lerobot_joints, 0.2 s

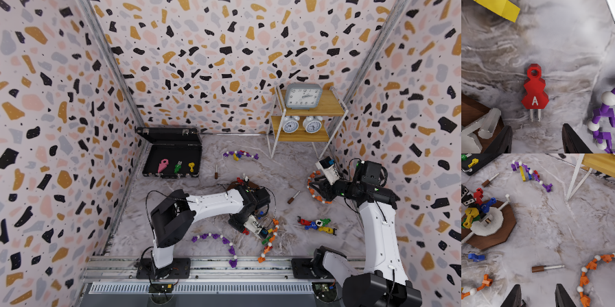R joints -20 59 59 -58 -39 -43, 258 -283 238, 61 45 -65, 59 -81 0, 29. L joints -63 108 78 -61 0 64, 156 2 61, 1 0 -100, -80 60 0, 47. Camera -129 62 879, 64 -2 -77, 0 -100 2
{"right_j1.pos": -20.0, "right_j2.pos": 58.9, "right_j3.pos": 59.4, "right_j4.pos": -57.8, "right_j5.pos": -39.3, "right_j6.pos": -43.3, "right_grip.pos": 31, "left_j1.pos": -62.9, "left_j2.pos": 107.8, "left_j3.pos": 78.1, "left_j4.pos": -60.9, "left_j5.pos": -0.4, "left_j6.pos": 64.2, "left_grip.pos": 51}

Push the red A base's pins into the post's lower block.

{"right_j1.pos": -20.0, "right_j2.pos": 58.9, "right_j3.pos": 59.4, "right_j4.pos": -57.8, "right_j5.pos": -39.3, "right_j6.pos": -43.3, "right_grip.pos": 32, "left_j1.pos": -63.1, "left_j2.pos": 108.7, "left_j3.pos": 75.9, "left_j4.pos": -55.5, "left_j5.pos": -0.7, "left_j6.pos": 64.6, "left_grip.pos": 51}
